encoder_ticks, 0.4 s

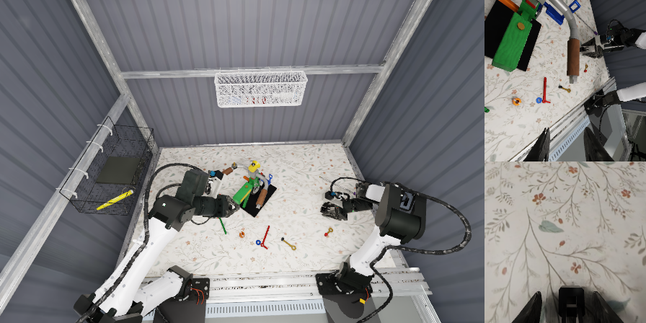R joints -26 108 57 -47 -44 -101, 296 -317 19, 20 68 -71, 95 -31 -2, 49. L joints -28 61 69 -57 30 -27, 197 102 275, 26 -71 -66, -31 -70 64, 34. Camera -118 74 898, 64 -1 -77, -3 -100 -1
1757,3282,2693,1510,1551,902,49,1728,2743,2829,1399,2394,1737,34

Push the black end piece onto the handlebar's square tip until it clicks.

1759,3283,2693,1526,1553,906,49,1728,2743,2829,1399,2394,1737,34
